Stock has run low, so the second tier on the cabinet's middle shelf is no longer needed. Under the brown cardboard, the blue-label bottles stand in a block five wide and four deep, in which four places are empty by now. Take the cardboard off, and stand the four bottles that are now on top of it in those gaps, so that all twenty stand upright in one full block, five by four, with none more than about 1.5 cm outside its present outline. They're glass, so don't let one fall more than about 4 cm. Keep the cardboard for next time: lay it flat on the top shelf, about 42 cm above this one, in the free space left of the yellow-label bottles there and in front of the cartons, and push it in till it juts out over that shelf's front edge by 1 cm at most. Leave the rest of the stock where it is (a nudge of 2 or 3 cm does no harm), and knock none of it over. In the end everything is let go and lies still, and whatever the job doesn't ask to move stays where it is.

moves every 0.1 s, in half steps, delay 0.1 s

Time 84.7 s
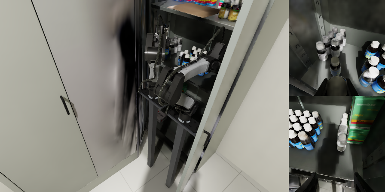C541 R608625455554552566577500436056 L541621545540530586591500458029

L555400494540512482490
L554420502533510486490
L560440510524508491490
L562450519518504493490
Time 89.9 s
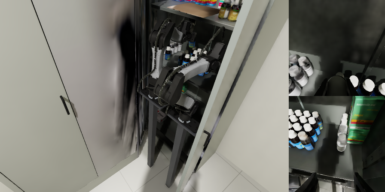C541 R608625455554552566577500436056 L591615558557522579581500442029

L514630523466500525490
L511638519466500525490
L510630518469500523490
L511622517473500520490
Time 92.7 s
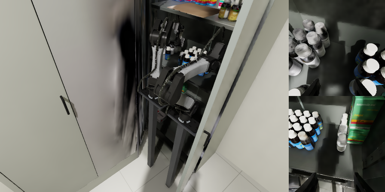C541 R608625455554552566577500436056 L569635564543552574587500450055

L418504480500502500500
L421510477500502500500
L430514475
L441512476500504500500
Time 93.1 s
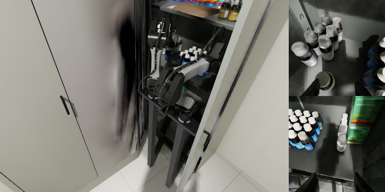C541 R608625455554552566577500436056 L553636563539552576589500454055

L454506479
L473502480502506499500
L485510479502508499500
L494518477502508499500
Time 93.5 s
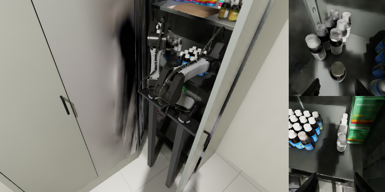C541 R608625455554552566577500436056 L546637563538552576589500455055

L494520477502506499500
L495516481503504497500
L494508484506504498500
L493508485506504498500
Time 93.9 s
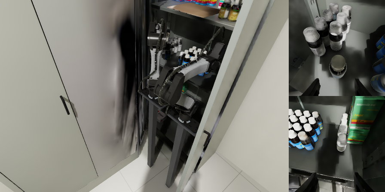C541 R608625455554552566577500436056 L545641561539553575589499454055

L493508485504504499500
L494506487504504499500
L497502487504504499500
L500502487
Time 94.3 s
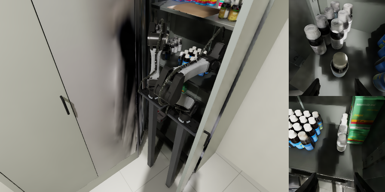C541 R608625455554552566577500436056 L544643561539553576589500454055

L500500487
L500500487
L500500487
L500500487
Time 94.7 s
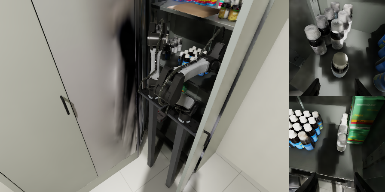C541 R608625455554552566577500436056 L543643561539552576589500454055

L501500489
L502496493
L500496497
hold
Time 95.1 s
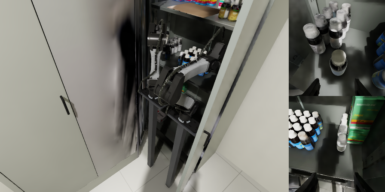C541 R608625455554552566577500436056 L544643559541551576588500453055

hold
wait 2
L513502518
L523500538
L537500563
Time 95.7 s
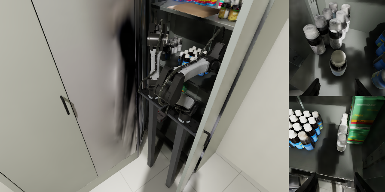C541 R608625455554552566577500436056 L544643560541551576588500453055

L545498582
L538512567
L524526548
L510526525
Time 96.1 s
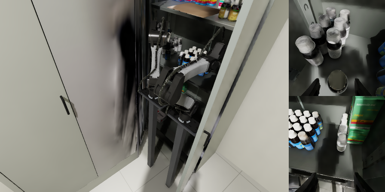C541 R608625455554552566577500436056 L549644569542551575587500451055

L505516519
L506506513499496498493
L507506512499496498493
L506508511499496498492
